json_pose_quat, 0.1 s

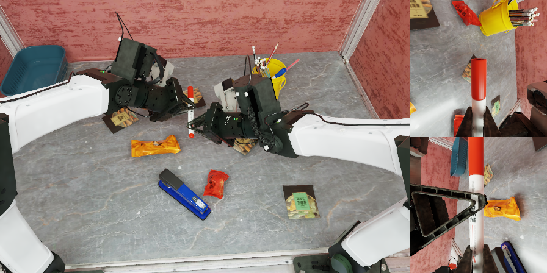R 307 -3 157, 40 79 -47, 9 -54 -83, 13. L 362 6 163, 30 -71 -64, -10 -69 72, 13. Camera -121 -1 697, 59 -4 -81, -7 -100 0
{"right": {"position": [0.307, -0.003, 0.157], "rotation": [0.474, -0.855, 0.057, -0.202], "gripper": 0.013}, "left": {"position": [0.362, 0.006, 0.163], "rotation": [0.392, 0.906, 0.015, 0.158], "gripper": 0.013}}

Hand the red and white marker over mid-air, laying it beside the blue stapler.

{"right": {"position": [0.306, -0.003, 0.157], "gripper": 0.000}, "left": {"rotation": [0.392, 0.906, 0.013, 0.159], "gripper": 0.000}}
